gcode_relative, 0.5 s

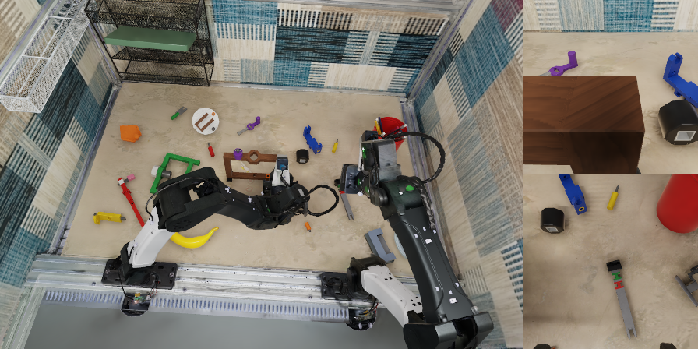R 239 -266 225, 62 1 -79, 1 -100 -1, 62. L 328 -74 83, 97 1 -25, 1 -100 1, 18. Camera -184 -28 946, 49 1 -87, 6 -100 2

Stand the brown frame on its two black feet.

T1 G91 G1 X0.0 Y0.0 Z0.0 A0.0 B0.0 C0.0 S62.7
T2 G91 G1 X-0.5 Y-0.3 Z-1.3 A0.0 B0.0 C0.0 S0.0
